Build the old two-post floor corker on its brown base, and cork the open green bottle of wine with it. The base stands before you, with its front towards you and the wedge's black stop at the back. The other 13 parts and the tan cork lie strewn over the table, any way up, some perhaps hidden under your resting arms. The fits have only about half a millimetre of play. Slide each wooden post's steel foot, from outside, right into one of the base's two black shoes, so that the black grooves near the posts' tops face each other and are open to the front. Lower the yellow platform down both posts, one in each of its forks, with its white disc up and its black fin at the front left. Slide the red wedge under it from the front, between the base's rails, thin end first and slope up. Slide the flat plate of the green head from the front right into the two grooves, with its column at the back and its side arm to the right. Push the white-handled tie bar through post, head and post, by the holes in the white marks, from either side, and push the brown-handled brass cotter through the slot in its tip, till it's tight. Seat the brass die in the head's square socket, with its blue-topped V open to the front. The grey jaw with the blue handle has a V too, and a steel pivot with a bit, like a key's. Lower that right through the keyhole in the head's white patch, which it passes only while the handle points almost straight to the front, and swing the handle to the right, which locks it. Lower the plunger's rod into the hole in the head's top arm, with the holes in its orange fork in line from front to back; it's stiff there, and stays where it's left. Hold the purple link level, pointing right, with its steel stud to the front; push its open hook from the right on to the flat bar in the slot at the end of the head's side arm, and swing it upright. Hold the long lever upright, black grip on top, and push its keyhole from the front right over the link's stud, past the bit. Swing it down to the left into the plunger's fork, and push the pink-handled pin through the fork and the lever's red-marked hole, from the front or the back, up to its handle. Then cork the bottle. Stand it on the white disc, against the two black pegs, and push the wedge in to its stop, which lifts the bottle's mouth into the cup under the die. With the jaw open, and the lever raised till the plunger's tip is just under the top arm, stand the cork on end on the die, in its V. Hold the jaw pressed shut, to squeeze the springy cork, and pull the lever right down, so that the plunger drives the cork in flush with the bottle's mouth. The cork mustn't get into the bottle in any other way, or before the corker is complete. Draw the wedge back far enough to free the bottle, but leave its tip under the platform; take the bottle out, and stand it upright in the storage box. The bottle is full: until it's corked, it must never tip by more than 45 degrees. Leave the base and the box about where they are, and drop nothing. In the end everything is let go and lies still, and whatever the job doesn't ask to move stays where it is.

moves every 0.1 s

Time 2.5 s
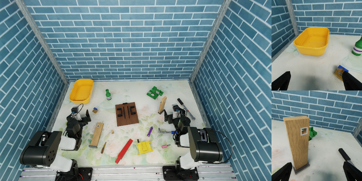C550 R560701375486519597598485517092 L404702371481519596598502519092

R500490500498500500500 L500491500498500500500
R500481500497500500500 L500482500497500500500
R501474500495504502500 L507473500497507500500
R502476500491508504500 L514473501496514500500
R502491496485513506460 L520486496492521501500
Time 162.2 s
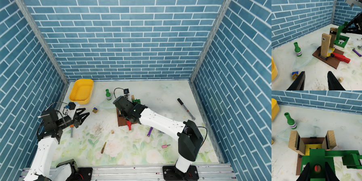C550 R486679369491564576598494517024 L427673353568526569571500430040

R490480504504496508490
R491481504504497508490
R491481504503497507490
R492482503503497507490
R494484502503498505490
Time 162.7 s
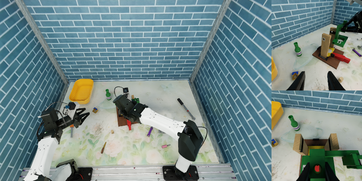C550 R484677370486563577598498519024 L427673353568526569571500430040

R497488500502499504490
R500490499
R501491499
R501493499
R501497499
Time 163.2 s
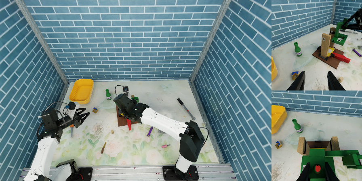C550 R483674370484561578598500520024 L427673353568526569571500430040

hold
R501503500
R501503500
R501503500
R501502500
R501503500
R501503500
R501502500
R501502500
R502503501
R502504502
R502504502
R501504501
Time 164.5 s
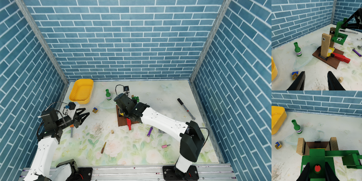C550 R484673370484561578598501520024 L427673353568526569571500430040

R500504500
R500504500
R500504500
R500503500
R500504500
R500503500
R500503500
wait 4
R499500502
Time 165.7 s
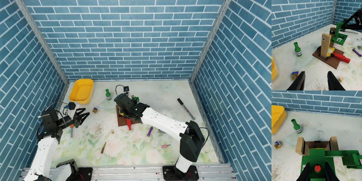C550 R484674370484561578598500520024 L427673353568526569571500430040

R498500504
R498500506
R497500507
R496499508
R495498509
R494496508
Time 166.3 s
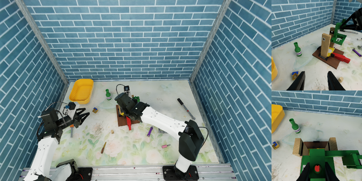C550 R485675372485562577598499520024 L427673353568526569571500430041

R494495506
R495496505
R495496504
R495496504
R495496504
R495496504
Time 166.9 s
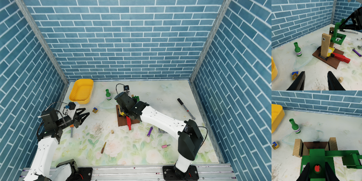C550 R484675373485562577598499520024 L427673353568526569571500430041

R496496503
R496496503
R496496503
R496496503
R496496503
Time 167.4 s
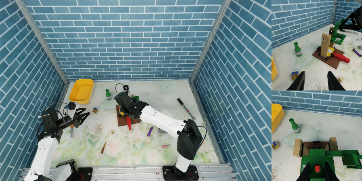C550 R484675373485563576598499520024 L427673353568526569571500430041

R497496502
R497496502
R497496502
R497496502
R498496502
R498496501
R499497501
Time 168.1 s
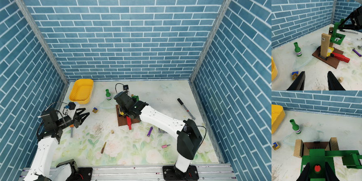C550 R484675373485562577598499520024 L427673353568526569571500430041

R499497501
R500497500
R500497500
R500498500
R500498500
hold
R500498500
R500498500
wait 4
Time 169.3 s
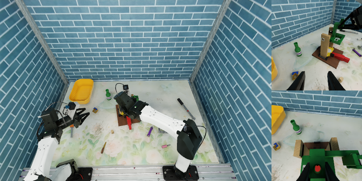C550 R483675374484561577598500520024 L427673353568526569571500430041

R500499497
R500502493
R502504492
R503503492499500498490
R504501491500499499490
R505501492
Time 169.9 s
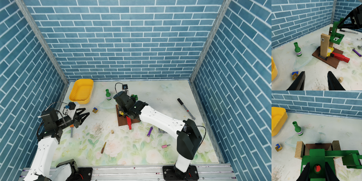C550 R482674374483560578598501521024 L427673353568526569571500430041

R505501492
R506501492
R506501492
R506501492
R506501492
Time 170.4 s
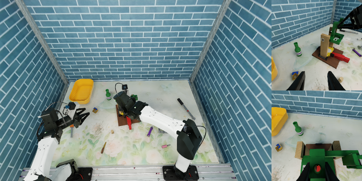C550 R482674374482560578598501522024 L427673353568526569571500430041

R506501492
R506501493
R505501495
R504502497
R504502498
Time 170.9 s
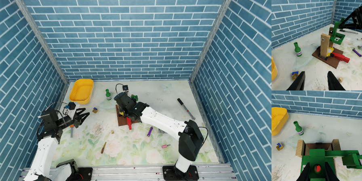C550 R482674372481560578597501522024 L427673353568526569571500430041

R503502498
R503502499
R502502499
R502505500
R501508501498500497490
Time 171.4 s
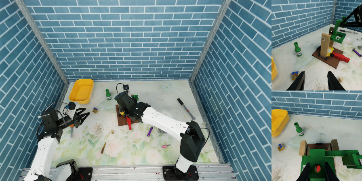C550 R483672372481559579598502522024 L427673353568526569571500430041

R501509501498500497490
R501509501498500497490
R503510501497500496490
R505511501497500495490
R504510502497500496490
R503508502498500497490
R501507502498499497490
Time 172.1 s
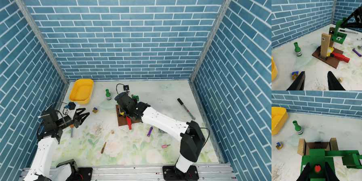C550 R484673371482560578598501522024 L427673353568526569571500430041

R501507502
R501507502
R500506502
R500506502
R499505501
hold
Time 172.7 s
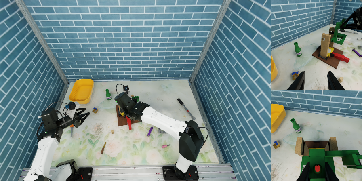C550 R484675372484562577598498522024 L427673353568526569571500430041

hold
R498498500
hold
hold
hold
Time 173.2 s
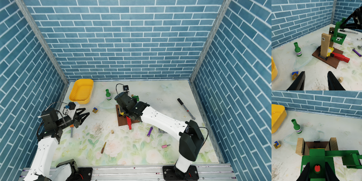C550 R484674372483562577597499522024 L427673353568526569571500430041

hold
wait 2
R500501501
R499501503
R499501505
R499499506
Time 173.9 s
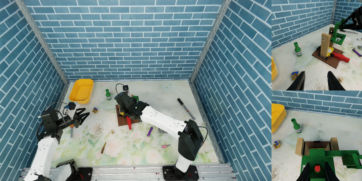C550 R484675372483562577597499522024 L427673353568526569571500430041

R499498506
R498497507
R498498505
R499498504
R499498503
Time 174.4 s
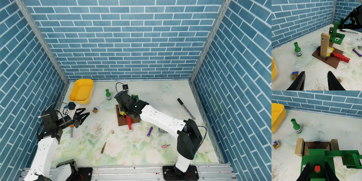C550 R483675374483563576597498523024 L427673353568526569571500430041

R499498503
R499498503
R499498503
R499498503
R499498503
R499498503
R499498503
R500498503
R500498503
R500498502
R499498500
R498499497501502502490
R499499496501502502490
R499499495502502503490
R500498493502503503490
R501498492503503504490
R501498493502503504490
